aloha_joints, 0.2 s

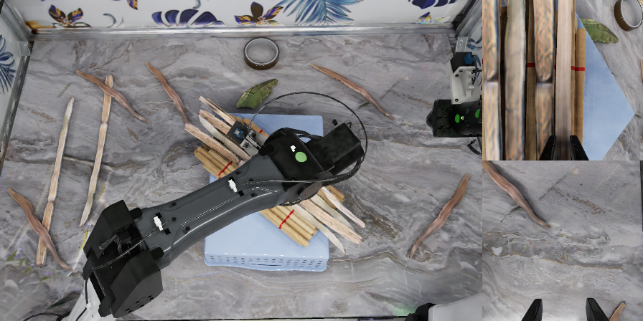R joints -13 94 77 -45 -6 -12, 400 -383 154, 47 0 -88, 0 -100 0, 37. L joints -59 125 115 -65 -33 -109, 327 -57 146, 58 10 -81, 69 -59 42, 12. Camera 11 12 838, 41 0 -91, -1 -100 -1
[-1.029, 2.180, 2.005, -1.127, -0.579, -1.907, 0.13, -0.234, 1.643, 1.347, -0.778, -0.106, -0.210, 0.39]

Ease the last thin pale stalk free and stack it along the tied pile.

[-1.029, 2.179, 2.015, -1.136, -0.578, -1.903, 0.27, -0.234, 1.643, 1.347, -0.778, -0.106, -0.210, 0.39]
